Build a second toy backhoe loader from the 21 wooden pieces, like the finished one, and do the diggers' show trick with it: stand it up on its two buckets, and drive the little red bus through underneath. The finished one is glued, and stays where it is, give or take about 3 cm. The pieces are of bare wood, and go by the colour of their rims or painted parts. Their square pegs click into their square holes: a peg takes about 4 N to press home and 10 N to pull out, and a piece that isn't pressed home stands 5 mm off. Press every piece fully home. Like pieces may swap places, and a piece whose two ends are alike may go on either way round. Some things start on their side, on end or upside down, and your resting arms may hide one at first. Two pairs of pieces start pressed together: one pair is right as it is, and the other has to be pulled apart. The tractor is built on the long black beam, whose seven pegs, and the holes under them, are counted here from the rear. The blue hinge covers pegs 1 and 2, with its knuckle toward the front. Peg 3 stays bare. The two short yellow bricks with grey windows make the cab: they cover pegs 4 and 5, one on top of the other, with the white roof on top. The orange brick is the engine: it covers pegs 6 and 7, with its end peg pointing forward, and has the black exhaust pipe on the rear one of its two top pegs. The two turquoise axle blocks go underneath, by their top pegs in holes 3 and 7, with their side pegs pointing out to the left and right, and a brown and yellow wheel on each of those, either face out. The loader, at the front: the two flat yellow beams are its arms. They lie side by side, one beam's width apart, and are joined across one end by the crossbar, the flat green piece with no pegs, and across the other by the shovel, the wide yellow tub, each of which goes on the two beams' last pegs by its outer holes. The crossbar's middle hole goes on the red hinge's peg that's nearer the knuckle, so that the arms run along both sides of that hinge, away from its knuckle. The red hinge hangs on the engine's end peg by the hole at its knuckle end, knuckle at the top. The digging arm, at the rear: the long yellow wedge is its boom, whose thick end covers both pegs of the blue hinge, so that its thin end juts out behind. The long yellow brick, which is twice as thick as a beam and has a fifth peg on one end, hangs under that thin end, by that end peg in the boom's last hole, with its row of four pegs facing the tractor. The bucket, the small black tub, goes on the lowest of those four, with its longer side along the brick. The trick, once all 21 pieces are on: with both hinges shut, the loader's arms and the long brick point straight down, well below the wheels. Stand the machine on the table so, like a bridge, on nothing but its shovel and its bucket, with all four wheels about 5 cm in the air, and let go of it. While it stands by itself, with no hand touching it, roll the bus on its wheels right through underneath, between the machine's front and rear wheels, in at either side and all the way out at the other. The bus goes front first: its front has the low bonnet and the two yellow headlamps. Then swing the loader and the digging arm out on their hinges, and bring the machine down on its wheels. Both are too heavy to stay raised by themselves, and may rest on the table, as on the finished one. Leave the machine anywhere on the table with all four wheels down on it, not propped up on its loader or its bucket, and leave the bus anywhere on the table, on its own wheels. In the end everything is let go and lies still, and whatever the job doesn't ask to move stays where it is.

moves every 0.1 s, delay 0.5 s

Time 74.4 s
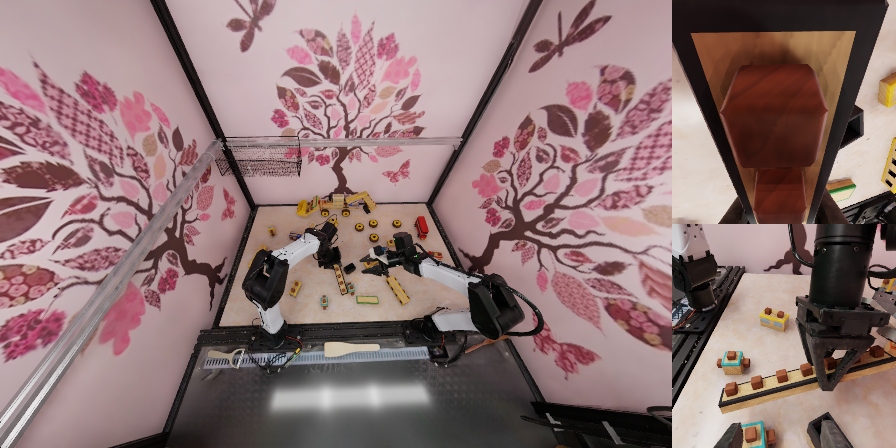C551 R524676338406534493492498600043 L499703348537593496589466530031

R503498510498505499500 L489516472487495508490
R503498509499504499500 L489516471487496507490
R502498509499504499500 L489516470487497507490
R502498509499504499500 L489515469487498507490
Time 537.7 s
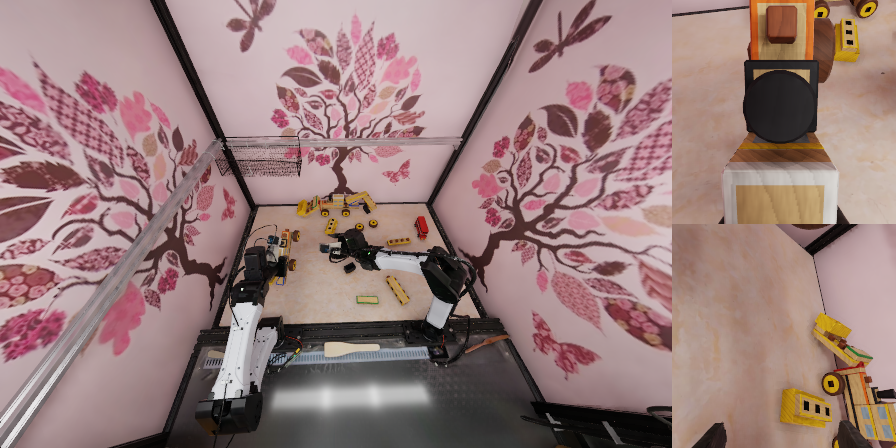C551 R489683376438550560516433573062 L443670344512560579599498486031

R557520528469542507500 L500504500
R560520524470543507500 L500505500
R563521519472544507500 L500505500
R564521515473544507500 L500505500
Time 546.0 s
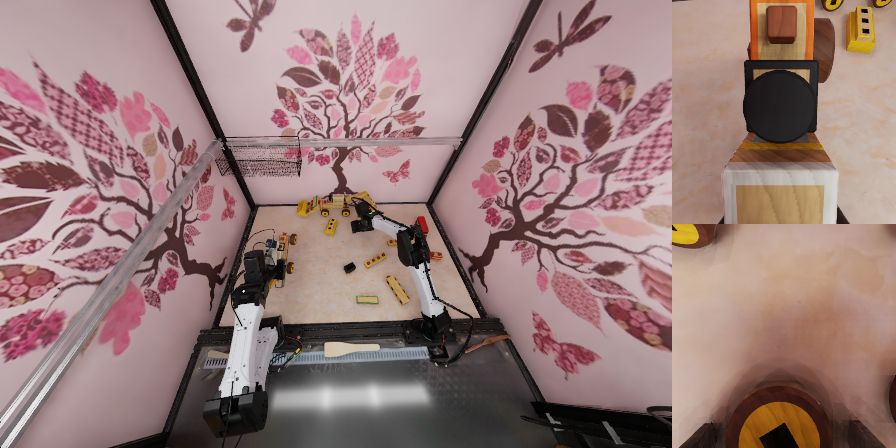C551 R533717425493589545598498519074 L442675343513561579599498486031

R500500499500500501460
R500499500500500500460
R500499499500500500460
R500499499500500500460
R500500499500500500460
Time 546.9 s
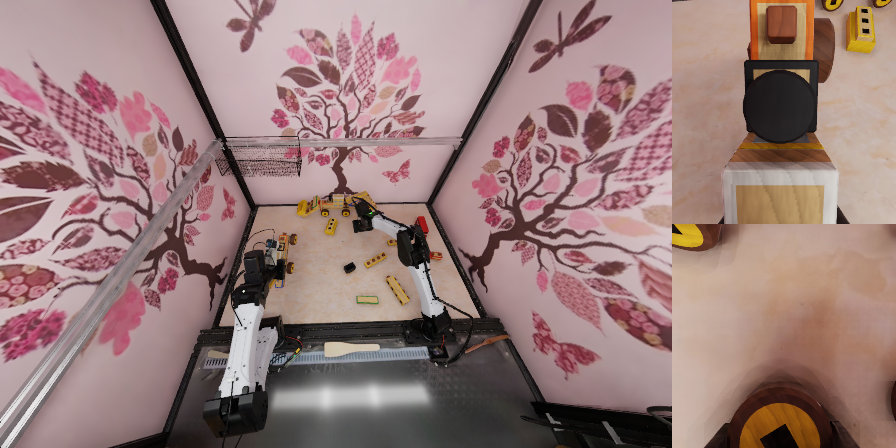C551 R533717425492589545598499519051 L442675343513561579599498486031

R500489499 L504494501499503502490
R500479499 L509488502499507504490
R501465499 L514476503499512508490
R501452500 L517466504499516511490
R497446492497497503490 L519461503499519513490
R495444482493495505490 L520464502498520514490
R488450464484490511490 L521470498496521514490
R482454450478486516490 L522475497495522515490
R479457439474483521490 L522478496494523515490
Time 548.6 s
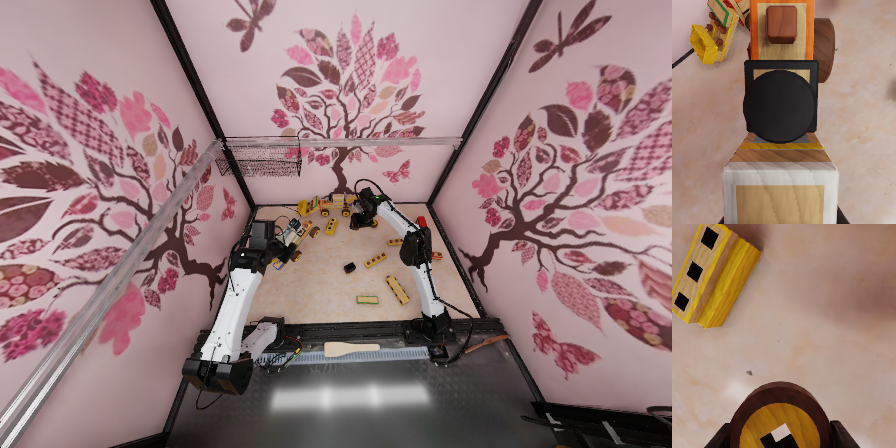C551 R522696407461591511588534533051 L457654351530571564576522439031

R486457449465494537490 L528497486493528513490
R485460461472497530490 L528500484493528512490
R487479464476498523490 L527503482492529512490
R491496471481499514490 L527505481492529512490
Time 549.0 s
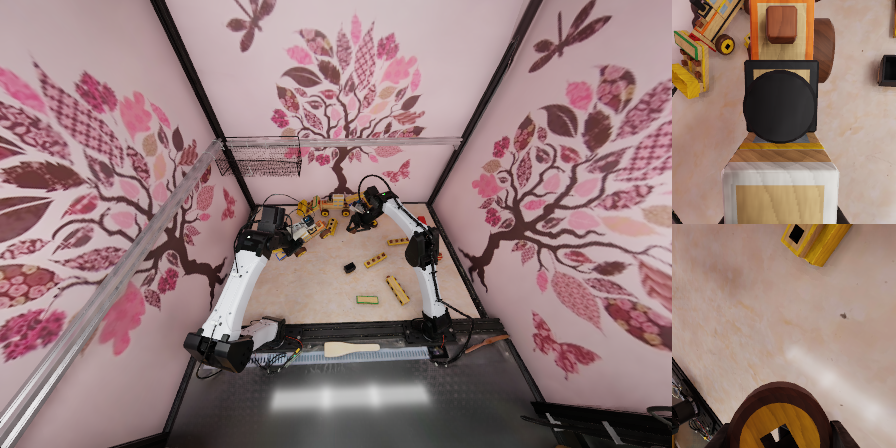C551 R514683389433571481565570529051 L466649354535578552552530420031

R493498479489500510490 L527507480492529511490
R493489486496500508490 L527509478492529511490
R493485487498500507490 L526511476491528510490
R494482489498500507490 L525513475491528510490
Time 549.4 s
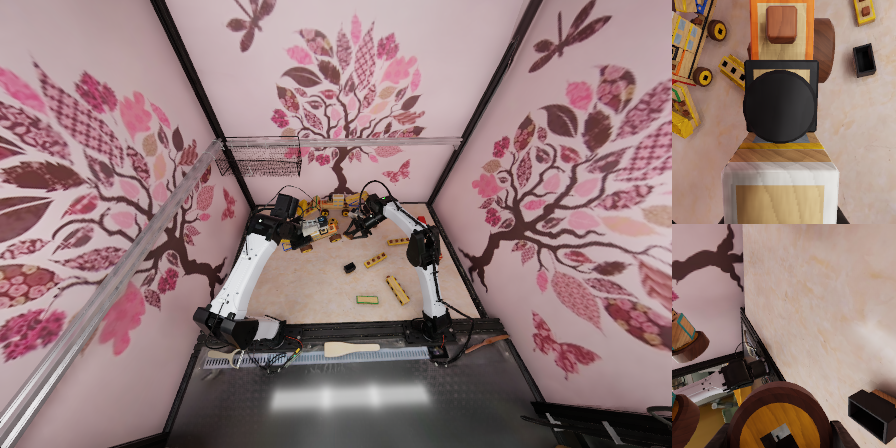C551 R511680379418544462544589509051 L476648355538583540525533409031

R495483489498500506490 L525515474491528510490
R496485489497499505490 L523517473491528510490
R497486488496499505490 L523519472491528509490
R497486487496499504490 L521522471491527509490
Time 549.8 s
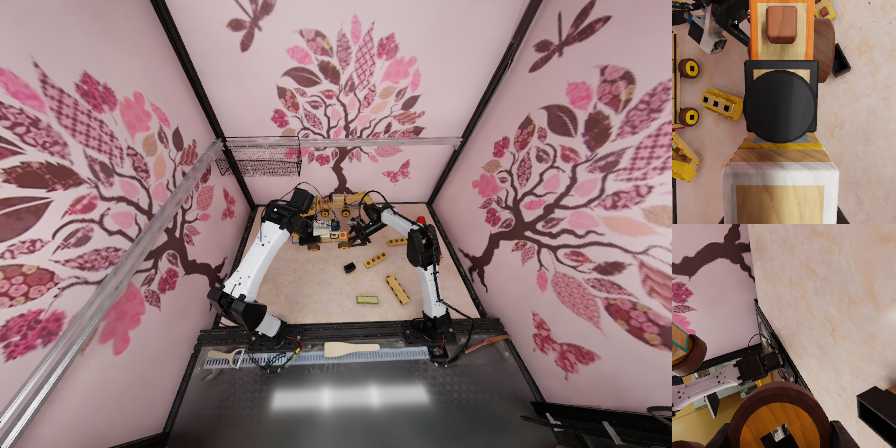C551 R510686376417538460541591502051 L486649355539588528496532405031

R497488487496499504490 L519523470491526508490
R497487487496499504490 L515525471491522507490
R497484487496499504490 L511526472491519506490
R498482488496499504490 L505525475491513505490
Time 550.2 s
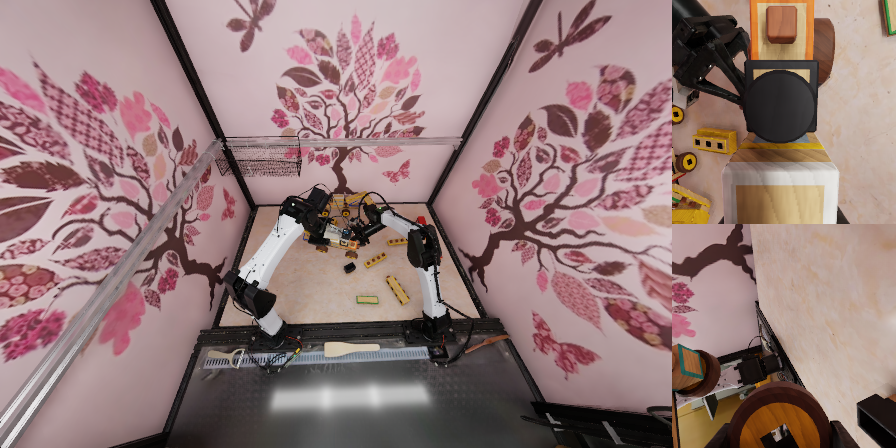C551 R509687376416537460540592503051 L496654354537592516468528409031

R498482488496499504490 L502525477491509505490
R498482488496499504490 L499521479491506505490
R499482488496499504490 L498517480492504504490
R499482488496499504490 L497514480492503504490
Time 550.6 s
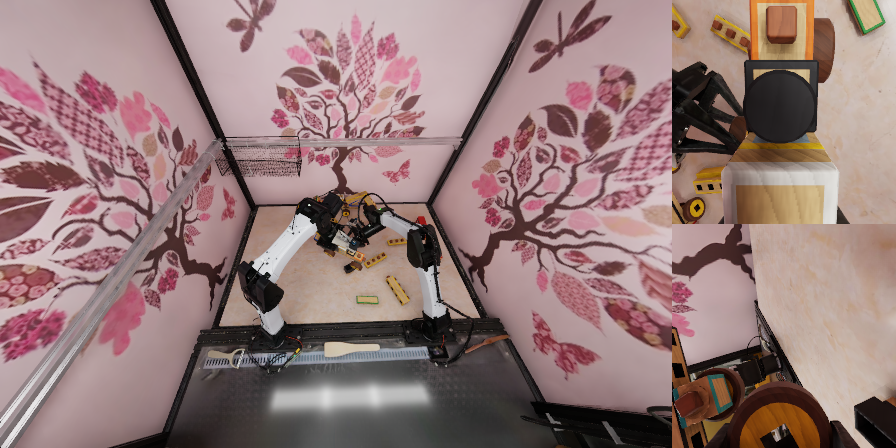C551 R509688375416537460539592503051 L503660352535593507448525419031

R498482488496499504490 L495513480491502504490
R498482488496499504490 L495511479492502504490
R499482488496499504490 L494510479492502504490
R499482488496499504490 L494509478491502504490
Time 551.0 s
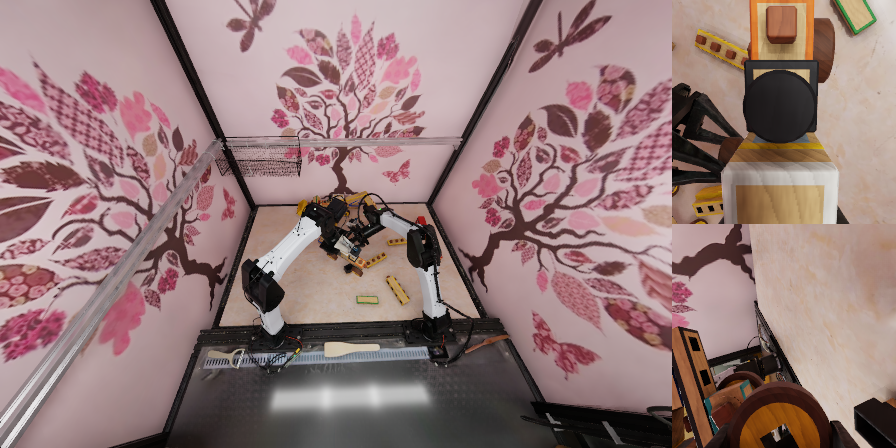C551 R509688375416537460539592503051 L505665351534594504442524422031

R499482488496499504490 L493506478492501504490
R499482488496499504490 L492504479492501504490
R499482488496499504490 L492504478492501504490
R499483488496499503490 L491503478491501504490
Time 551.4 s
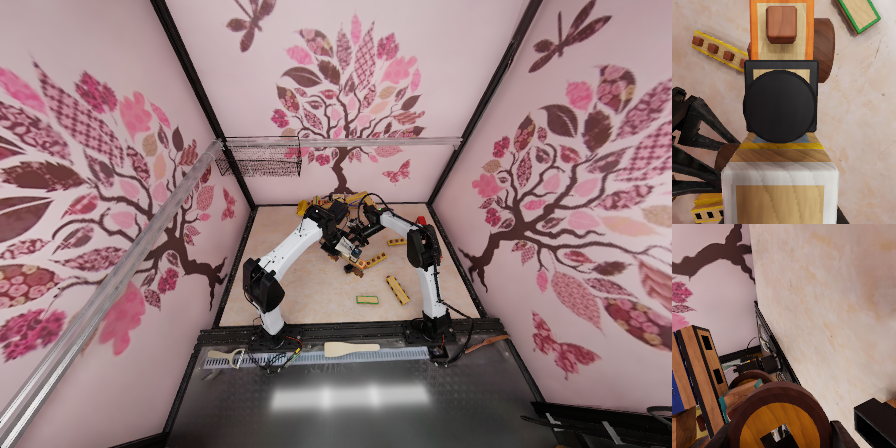C551 R509688375416537460539592503051 L506668351534594504442524422031

R499488491497500502490 L491503478491501504490
R499494494 L491503478491501504490
R500499497 L491503477491501504490
L491503477491501504490
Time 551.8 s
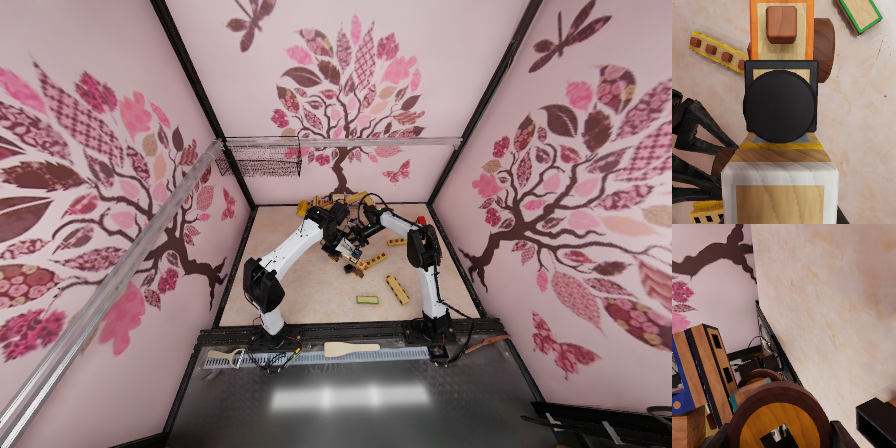C551 R509687375416536460538592502051 L506669351534594504442524423031

L491503478492501504490
L491503478492501504490
L491503478492501504490
L491502479492501504490
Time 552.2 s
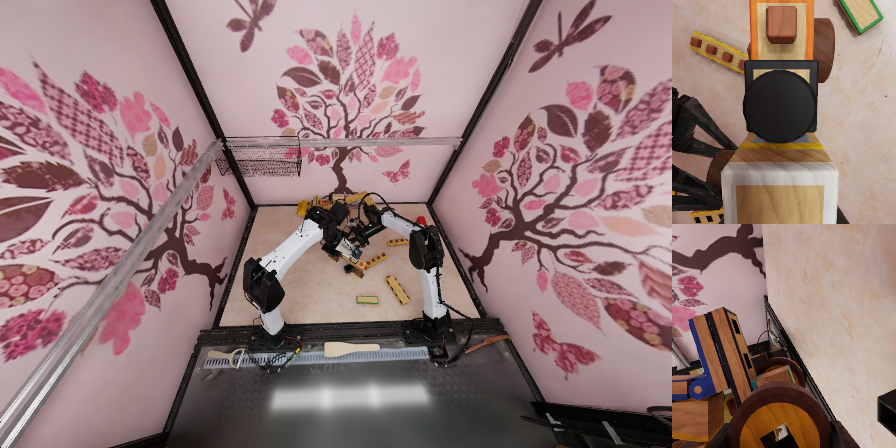C551 R509684372415534459537593501051 L506669351534594504442524423031

L491501480492501504490
L491501481493501503490
L491500483493501503490
L492500484494501503490
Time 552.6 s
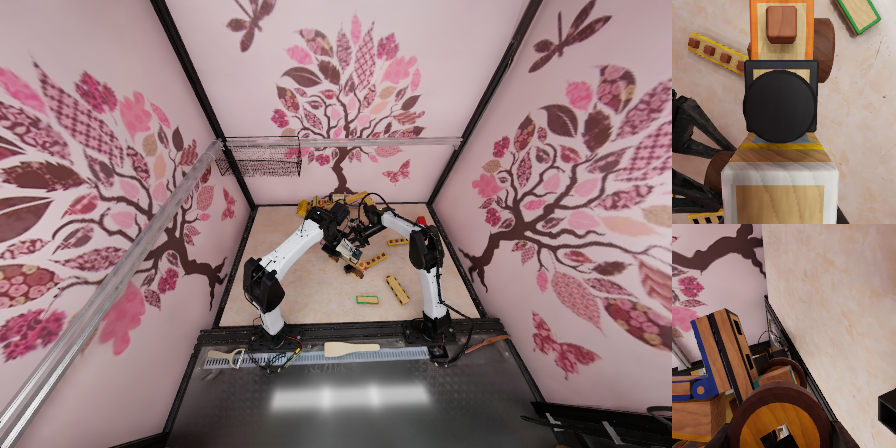C551 R509684372415533459537593500051 L506669351534594503441524423031

L492500484494500503490
L492500485494500503490
L492500485494500503490
L492499485494501503490
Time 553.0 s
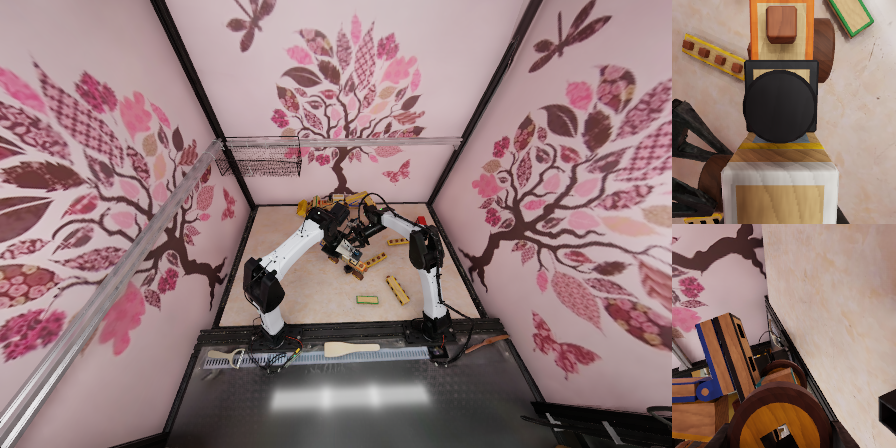C551 R508684372415533459537593500051 L506670349533594502441522422031

L492500485494501503490
L492499485494500503490
L492499485494500503490
L492499485494500503490
L492499485494500503490
L493499485495501503490
L493499485495501503490
L493499486495500503490
L492499486495500503490
L492499486495500503490
L492499486495500503490
L492499486495500503490
L492499486495500503490
L493499487495500502490
L494499489496500502490
L496498492
L498499495
L498499496
